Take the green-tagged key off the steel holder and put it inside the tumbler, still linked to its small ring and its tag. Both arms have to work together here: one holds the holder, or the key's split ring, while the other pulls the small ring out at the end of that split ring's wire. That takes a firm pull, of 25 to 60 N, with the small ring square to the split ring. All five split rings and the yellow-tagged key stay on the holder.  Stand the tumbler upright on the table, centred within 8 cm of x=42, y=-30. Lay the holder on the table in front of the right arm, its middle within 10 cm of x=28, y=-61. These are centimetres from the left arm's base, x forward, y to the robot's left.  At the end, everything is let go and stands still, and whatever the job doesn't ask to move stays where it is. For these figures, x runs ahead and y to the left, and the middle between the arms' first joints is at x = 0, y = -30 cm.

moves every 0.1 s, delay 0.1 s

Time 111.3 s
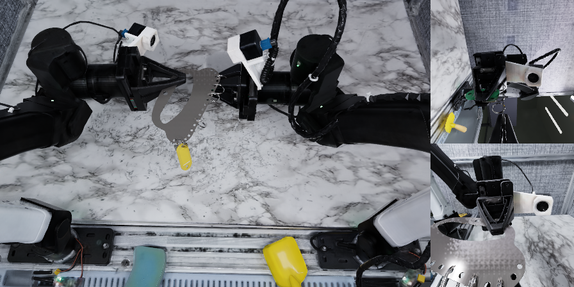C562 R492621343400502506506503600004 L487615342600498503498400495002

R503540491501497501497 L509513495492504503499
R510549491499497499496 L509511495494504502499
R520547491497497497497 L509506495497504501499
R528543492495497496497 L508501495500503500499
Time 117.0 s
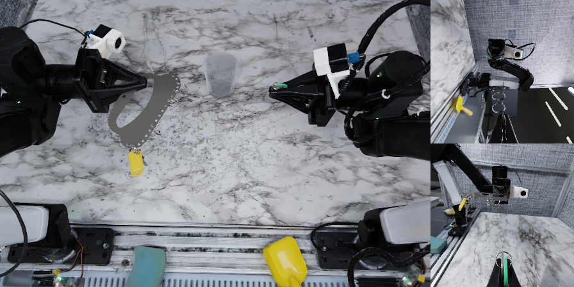C562 R523622340400499503503492600004 L471616340600500498499400495002

R500506501496500499496 L501504501496500500499
R500506501496500499496 L501503501496500500499
R500506501496500499497 L501503501497500500499
R500507502495501499496 L501503501497500500499
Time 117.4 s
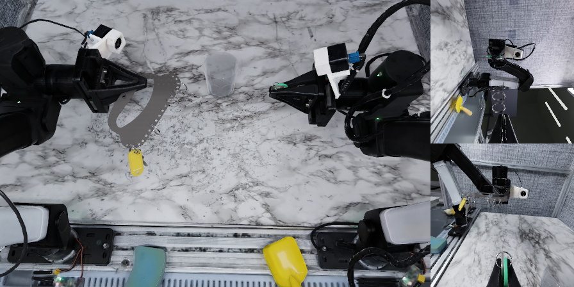C562 R523622340400499503503491600004 L471616340600500498499400495002

R501507502495501499496 L501503501
R501507502495501499497 L501504501
R501506501496501500496 L501503501
R500506501496500500497 L501503501
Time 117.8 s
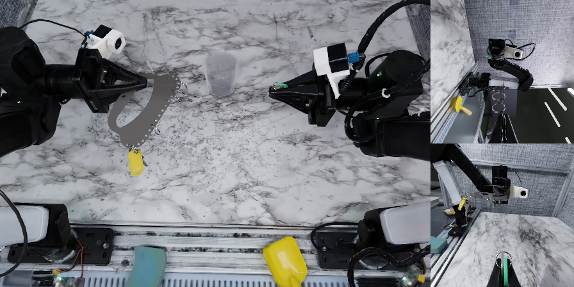C562 R523622340400499503503491600004 L471616340600500498499400496002

R500506501496500499497 L501504501
R500509501494500499496 L501504501
R500509502494501499497 L501503501
R500508501495501499497 L501504501
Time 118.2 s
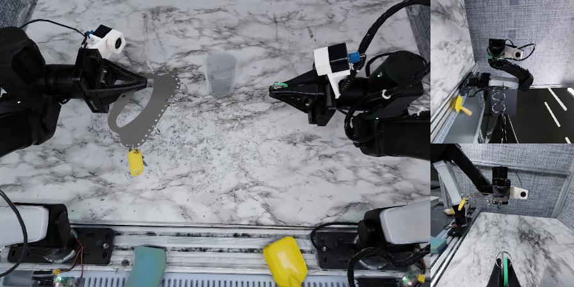C562 R523621340400498503503490599004 L471616340600500498499400496002

R501508501495501499497 L501504502
R505509511491505493497 L501504502
R510510521488510487496 L500504502
R511512529484513483497 L500504502
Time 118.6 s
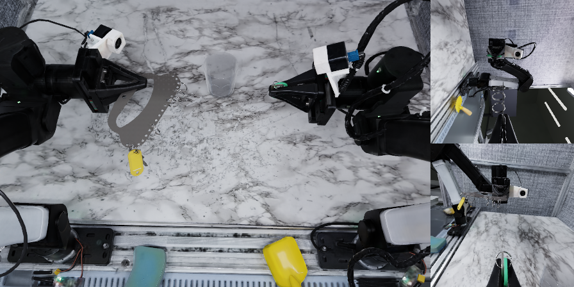C562 R523619342400501504504488599004 L471616340600500498499400496002

R513525535478517479497 L501504501
R511536537473519475497 L501504501
R509538537472520472497 L501504501
R505541534472520471497 L501504501
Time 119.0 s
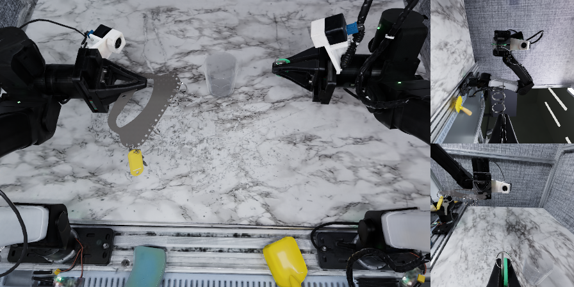C562 R525617354403514519518494598004 L471616340600500498499400495002

R502547529472519471496 L501504501
R497550520472517473496 L501504501
R495547519475516475497 L500504502
R493540519478516476497 L500503502
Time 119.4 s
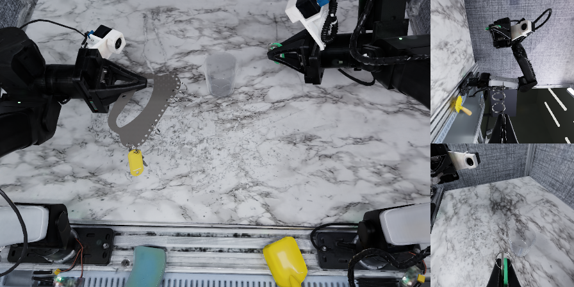C562 R523625365414542530535506593004 L471616340600500498499400497002

R492536520479517477497 L500502501
R490535518479518477497
R490535517480518477497
R491536515480518477496
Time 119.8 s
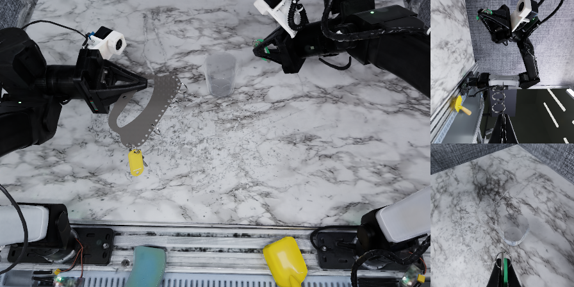C562 R517631373429562534550510586004 L471616340600500498500400497002

R492536514480519477497
R492536512480519476497
R492537509481519476497
R494537505482518477497
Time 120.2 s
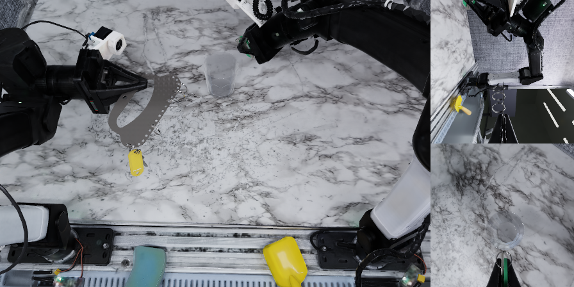C562 R510637380448579534565509576004 L471617340600500498500400497002

R499536501483516479497
R502532498484514481497
R507525495487510486497
R507523493488508488497
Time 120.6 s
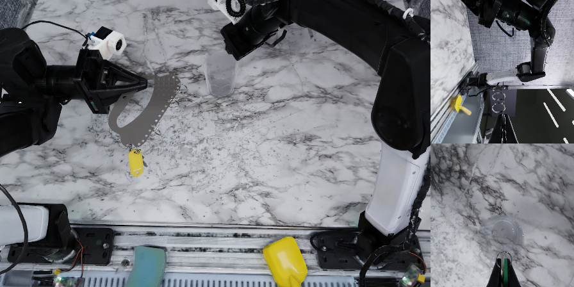C562 R506642384464587532574506567004 L471617340600500498500400497002

R507522491489507489497
R503522493489506489497
R502522491489505489497
R503522491490505489497
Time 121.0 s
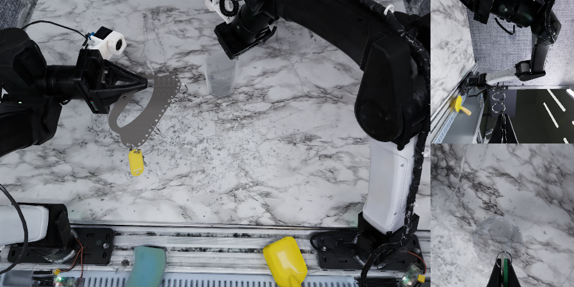C562 R505645385473591530579504561004 L471617340600500498500400497002

R504521491490505490497
R504520491490504490497
R506518490491503492497
R507517489492502493497
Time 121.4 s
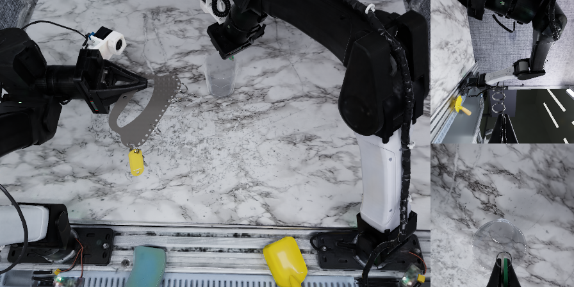C562 R503647386478593528582502558004 L471617340600500498500400497002

R509515487492501494497
R508514489493500495497
R507514489493500495497
R506514490494500496497
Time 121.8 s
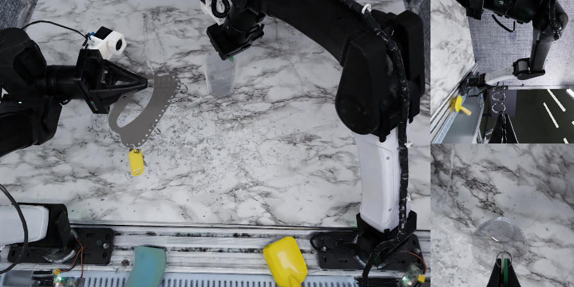C562 R504647385479594527582502557004 L471617340600500498500400497002

R506514490494500496497
R506514490494499496497
R506514490494499496497
R506514490494499496497
R506514490494499496497
R506514490494499496497
R506513490494499496497
R505513492495500496497
R504511493496500497497
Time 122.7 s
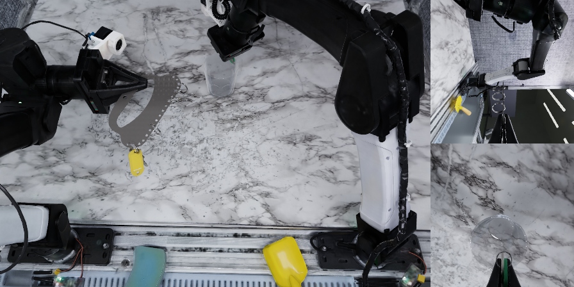C562 R505649384481595524582502557004 L471617340600500498500400497002

R503508495497500498497
R502507495497499498497
R502506496498499498497
R502505496
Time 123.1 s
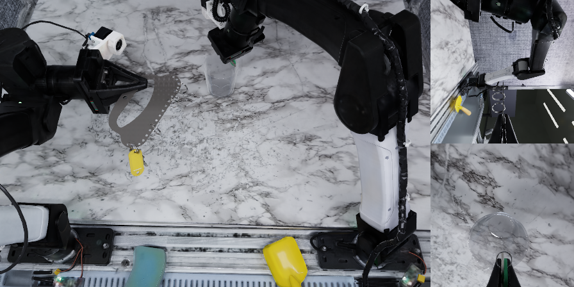C562 R505649384482595523582502557004 L471617340600500498500400498002

R501505497
R501505497
R501505497
R501505497
R501505497
R501504497
R501503498
R501501499
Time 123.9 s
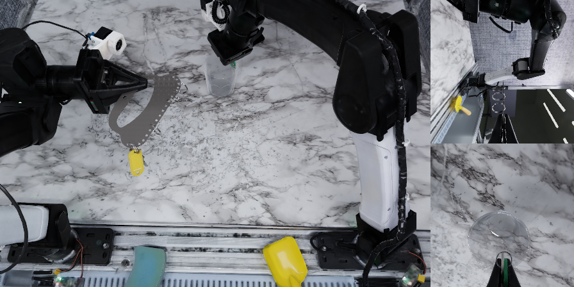C562 R505650383482596522582502557004 L471617340600500498500400498002

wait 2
R495508504497499497497
R488514508495498495497
R485519511495498494497
R487520508495497494497
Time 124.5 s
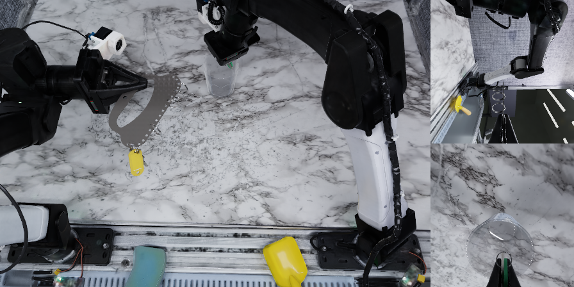C562 R502655386486597518582501558004 L471617340600500498500400498002

R495520501497498496497
R499520500
R502522499
R499522502
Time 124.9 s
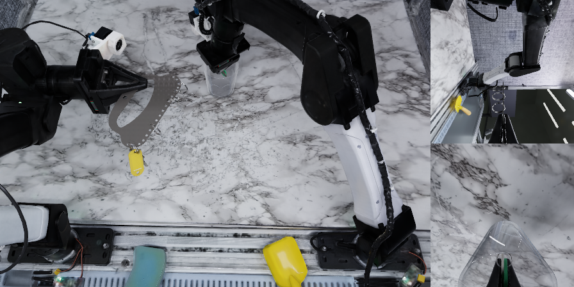C562 R501665385490599512581501559004 L471617340600500498500400498002

R497516505503500502497
R495511506504500502497
R496505506504500502497
R497501504503500501497
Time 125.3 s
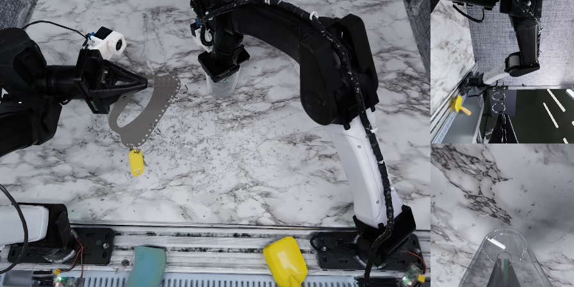C562 R501670385490599514581500559004 L471617340600500498500400498002

R498500502502500501514
R499500501501500501510
R500500500500500501508
R500503498
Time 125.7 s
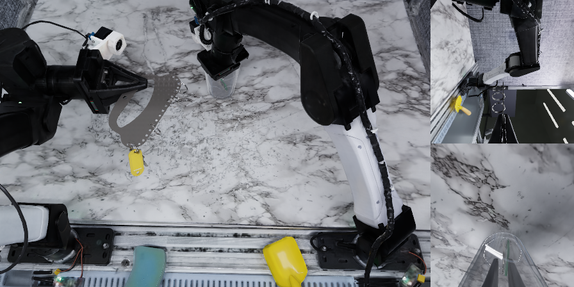C562 R501669387490598516581499559011 L471617340600500498500400498002

R500504498
R500503498
R501488497500500501500
R502474497501500501500
R503464496501500502500
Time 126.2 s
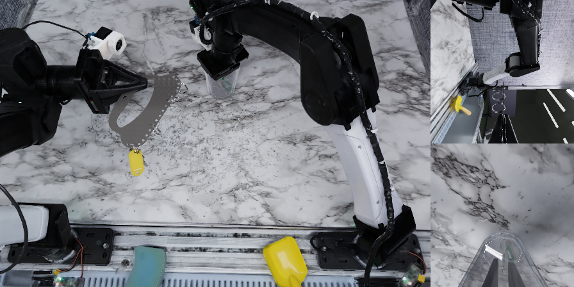C562 R501669386490598516581499559012 L471617340600500498500400498002

R504450496503500503500
R503439497504500504500
R503434498506500505500
R513435498508503506500
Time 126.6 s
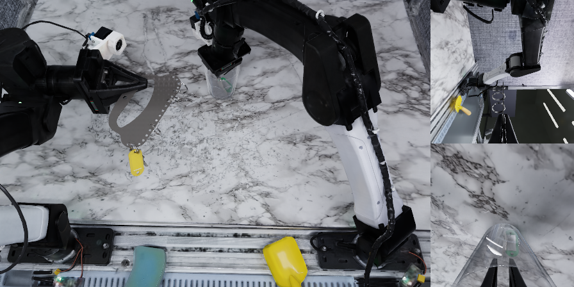C562 R501660386490598516581499559013 L471617340600500498500400498002

R525441495508506505500
R532447494508509504500
R539454498509512503500
R544461500509513503500
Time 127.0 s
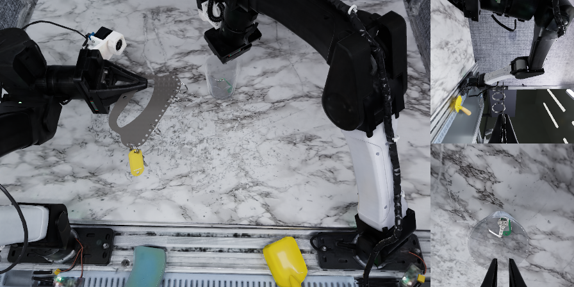C562 R508647383488597522583498555013 L471617340600500498500400498002

R544465501510513503500
R543465504511513504500 L515502501500498502499
R541465505513513505500 L530504501501496504499
R541466505513513505500 L541504502502495506499
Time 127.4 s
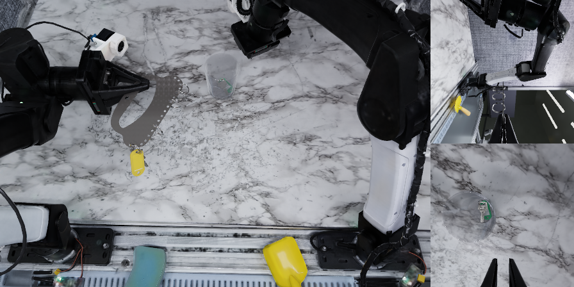C562 R522641381491596527589495545013 L475618339600501498501400501002

R529472506511510504500 L529500506504494505499
R529473507511510504500 L528501511504491505499
R532475506511510504500 L532500512506491505499
R541475503511512504500 L542498510507492506499
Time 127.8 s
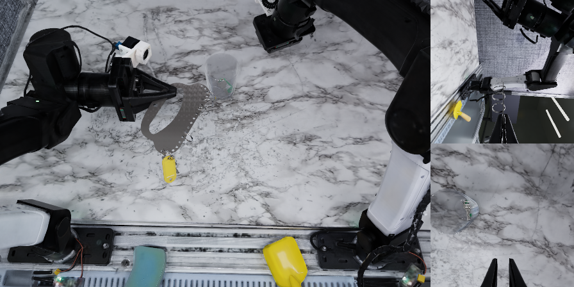C562 R531638381493594533593494537013 L486622339600507502507400502002

R532474505511510504500 L530495511507493504499
R531473505512510504500 L529495514507491504499
R533475505512510504500 L532495514508491504499
R541477503512511504500 L542495512508492504499
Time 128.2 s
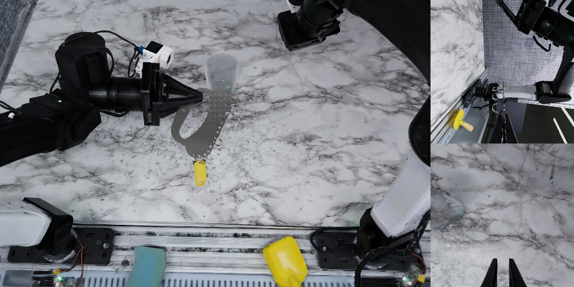C562 R542634380495592539596494528013 L497625339599515506515401503002

R533477505511510503500 L531491511509493502499
R531476505512509503500 L530491514509492501499
R532476505513509503500 L533490515509492501499
R540478503513510503500 L543490514509492502499
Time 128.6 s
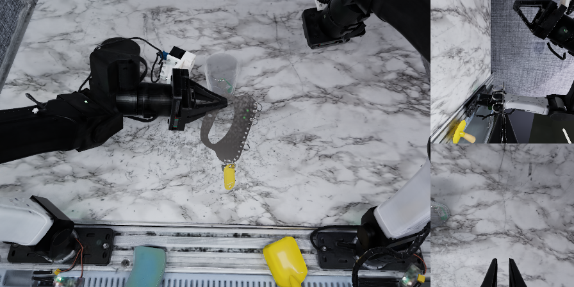C562 R553632380498590544598493518013 L507630339597523511523403503002

R532477504512508503500 L533486511509494500499
R530476505512507503500 L532486513510493499499
R531478505512507502500 L534487514509493500499
R538479503512508502500 L543490514509493501499
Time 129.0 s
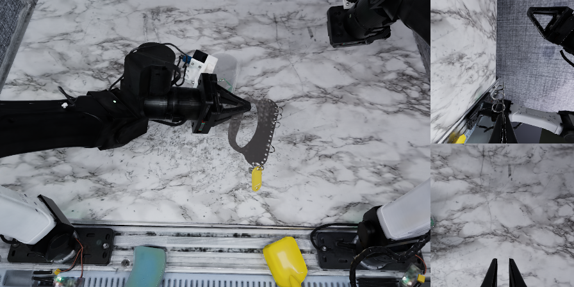C562 R564629379502587549600494508013 L518634340594529516529404502002

R530479503511507502500 L534486510509495499499
R529477504512506502500 L533487512509494498499
R531478504513506502500 L536489512508493499499
R538479502513508503500 L544491514508493499499
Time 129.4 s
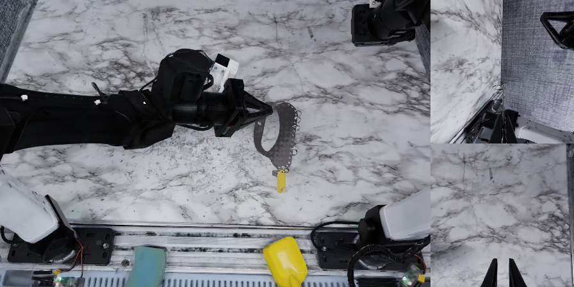C562 R575627379506585553600494498013 L528638341591534521535406501002

R530479503512506502500 L535486510508495498499
R528477505513505502500 L533488511507495498499
R529478505514505502500 L535490512507494498499
R537478503514507502500 L544493513507493499499
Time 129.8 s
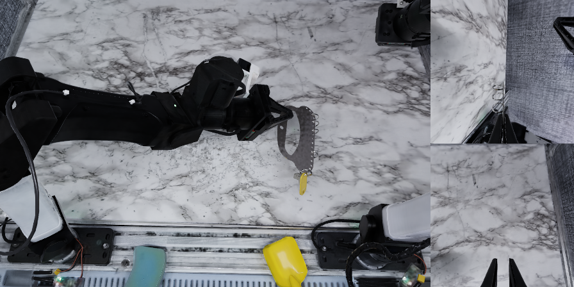C562 R586626378510582556599496489013 L539642343589539526540408500002

R529478503513506501500 L535491509506495498499
R513479506511502500500 L533493508505495498499
R501481506510498500500 L534494511505494498499
R498483506509498500500 L542497514506493499499
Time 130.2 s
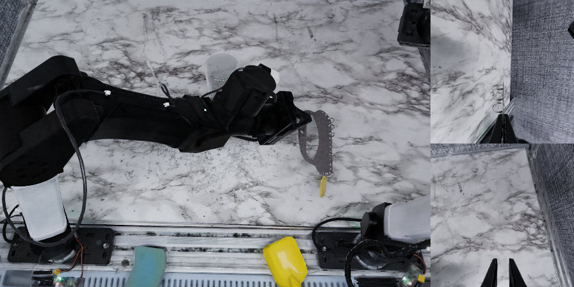C562 R595625377514580558598497481013 L549648343585543530545411499002

R499483505508498500500 L533494510505495498499
R499483504508499500500 L532497508504495498499
R499483504508499500500 L533499510504494498499
R499483504508499500500 L541502512505493499499
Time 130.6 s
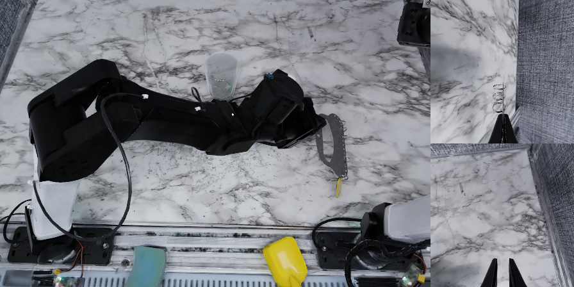C562 R594625377513580559598497482013 L558654345582547534550413499002

R499483504508499500500 L531498510504494498499
R500483504508499500500 L520502514503496497499
R499485504507499500500 L511505523503498495499
R499490503505499500500 L510509531503498494499
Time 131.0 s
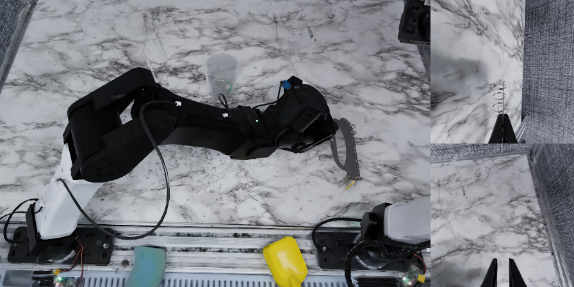C562 R594622378513577562598498482013 L564661346579550537554416500002

R500495503503499500500 L509510533503499493499
R500496502 L507510526504500495499
R500496502 L508509519504502497499
R500496502 L511501514504503495499
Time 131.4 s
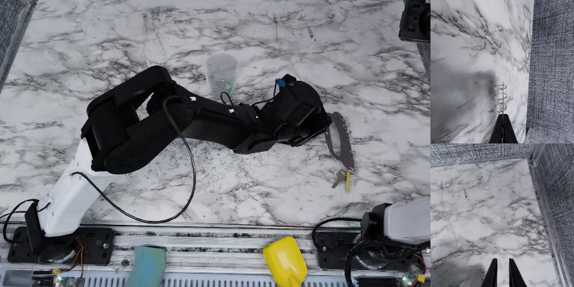C562 R594622378513577563598498483013 L564670354577550539553415503002

R500496502 L512494514505503494499
R500496502 L509497514504502495499
R500496502 L507498513504501496499
R500496502 L506500512503501497499
